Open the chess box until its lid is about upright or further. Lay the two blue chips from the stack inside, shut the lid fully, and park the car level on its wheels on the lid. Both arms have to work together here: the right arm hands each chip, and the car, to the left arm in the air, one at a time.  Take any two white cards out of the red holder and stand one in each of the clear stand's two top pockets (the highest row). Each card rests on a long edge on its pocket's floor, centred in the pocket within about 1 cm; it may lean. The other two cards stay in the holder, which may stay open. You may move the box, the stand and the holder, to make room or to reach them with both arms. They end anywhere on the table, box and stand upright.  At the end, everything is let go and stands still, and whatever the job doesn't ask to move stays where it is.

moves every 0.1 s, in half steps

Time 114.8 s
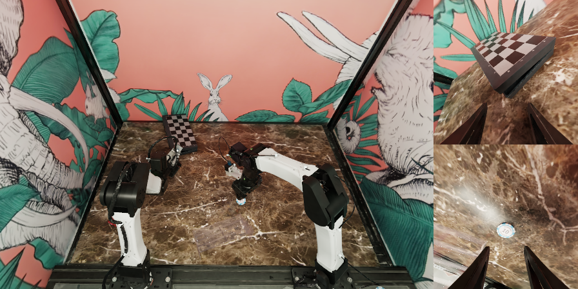C551 R528706354494600494575508566056 L450711403505544589584546472063

L516468495502476453490
L516470495501474450490
L516474495499472449490
L514476496499472449494
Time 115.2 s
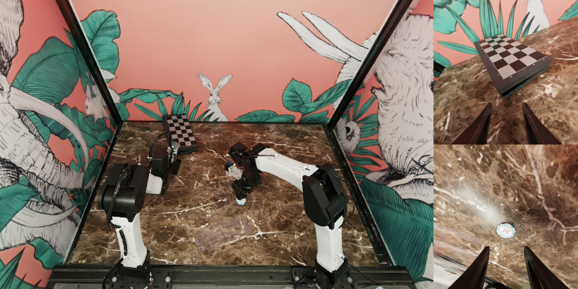C551 R528706354494600494575508566056 L453707402506544589596521483047

L510478499498470451500
L509482500498470451500
L505484503502468451500
L503484506509466452500
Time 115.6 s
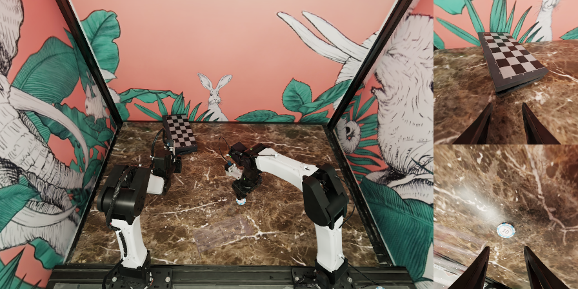C551 R528706354494600494575508566056 L455706401505546589600500495046

L501484507510464453500
L500482509514464455500
L499482513517464454500
L497484514517462454500
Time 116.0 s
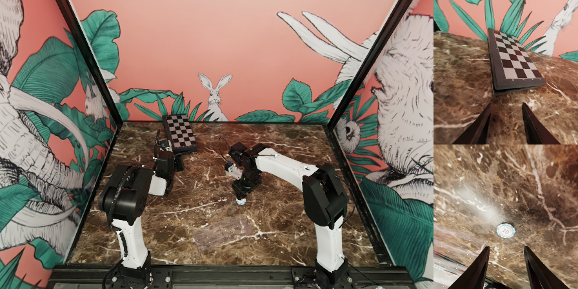C551 R528706354494600494575508566056 L456706400500544590597478511046

L497490514517462454500
L496496511514462455500
L496500511514462455500
L496500511514462455500
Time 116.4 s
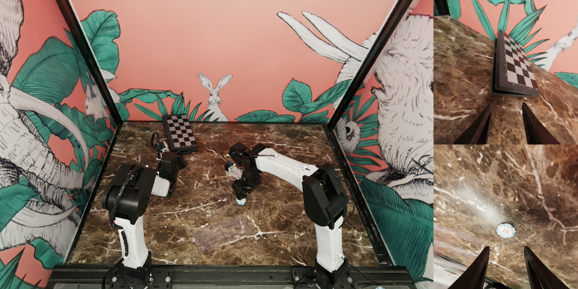C551 R528706354494600494575508566056 L456705401494541591585454527046

L495500513514462455500
L494498515514462455500
L495496518516462456500
L494492522517460454500
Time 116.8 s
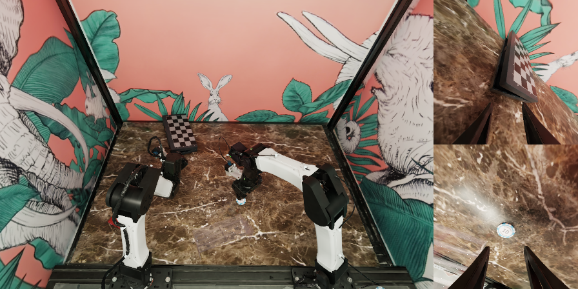C551 R528706354494600494575508566056 L456707401487541590567436538046

L496490523518460455500
L495492520517460454500
L495496518516462456500
L494502515513462457500
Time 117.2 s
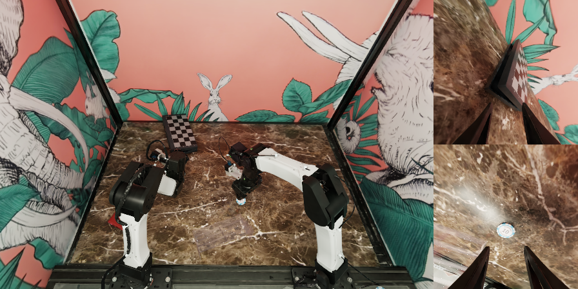C551 R528706354494600494575508566056 L457705402481538590543421543046

L495506513510462458500
L495510513508462457500
L496512511508462457500
L494516510507462456500
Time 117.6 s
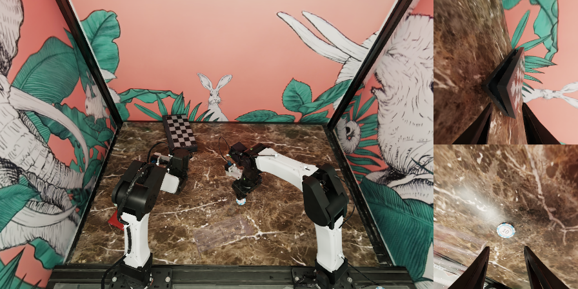C551 R528706354494600494575508566056 L457705404475539589516412544046

L494518506503470470500
L494516503502480485500
L494516503500488496500
L495514504500492500500
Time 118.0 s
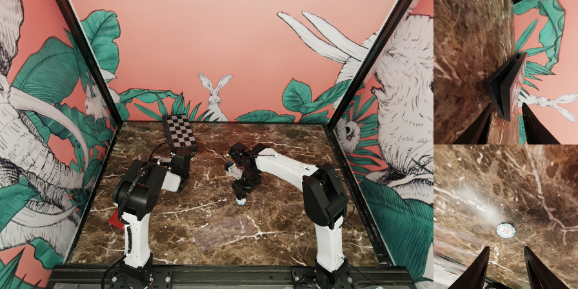C551 R528706354494600494575508566056 L457705404472541587503410543046

L497512505499494502500
L497512505498496503500
L497512505499496506500
L499510506500496504500
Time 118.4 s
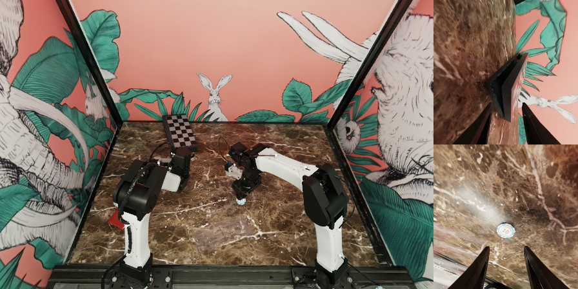C551 R528706354494600494575508566055 L457706403472542586502410544046

L499508506500496504500
L499510506500496504500
L499510506499496506500
L499510506499496506500
L499510506499496506500
L498508508
L501508507
L499506506
L500504504
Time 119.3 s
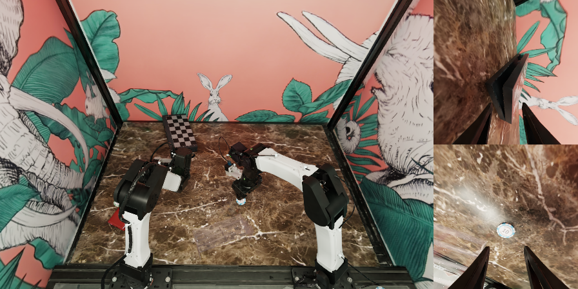C551 R528706354494600494575508566055 L457706404471542586502410544046

L500504504
L500504504
L500504504
L500504504
L499504506
L500504504
L500504504
L500502504
L500502504
L500502504
L501504503
L501504503
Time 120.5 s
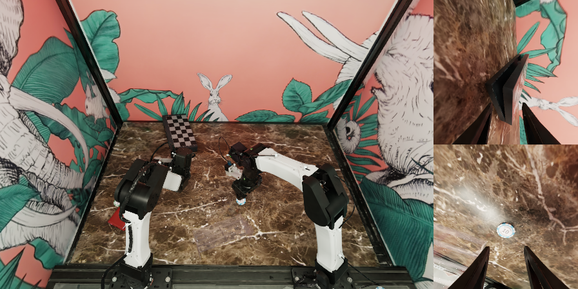C551 R528706354494600494575508566055 L457707404470542586502410544046

hold
hold
hold
L499500513
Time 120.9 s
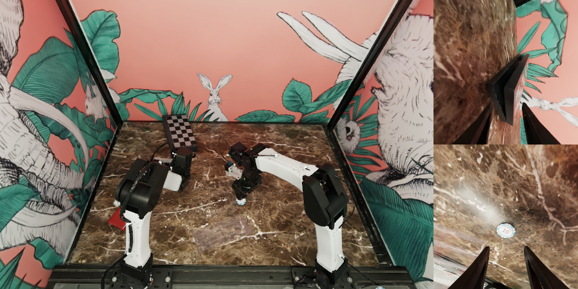C551 R528706354494600494575508566055 L457707404469542586502410544046

L500500525
L497500533
L495502534
L491506532
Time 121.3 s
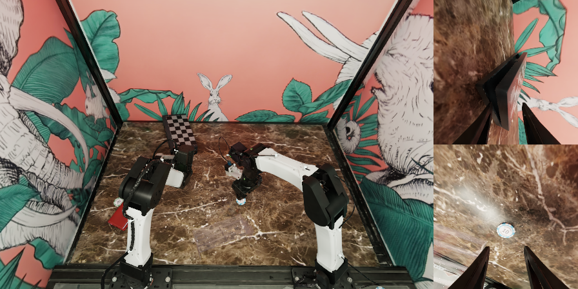C551 R528706354494600494575508566055 L458706409469540586503410543046

L486506529
L484508525
L489508515
L492508514
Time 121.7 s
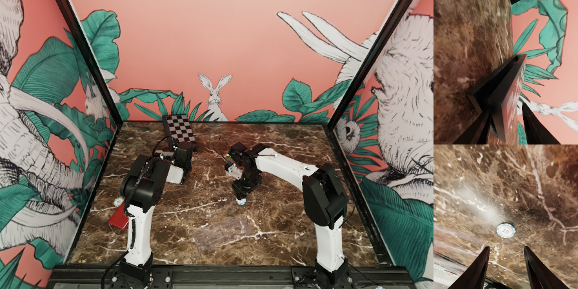C551 R528706354494600494575508566055 L457706413468540586503410543046

L494506515
L492506518
L491504520
L492502518
